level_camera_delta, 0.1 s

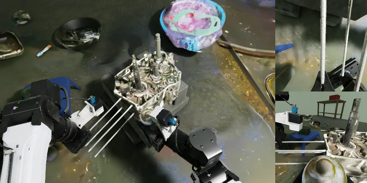R -19 491 259, -76 2 65, 65 -7 76, 46. L -201 529 217, 18 96 20, 76 -1 -65, 4. Camera 738, -6 81 59, 100 8 0

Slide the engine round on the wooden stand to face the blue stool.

R496499504499501500454 L479471516512497509496
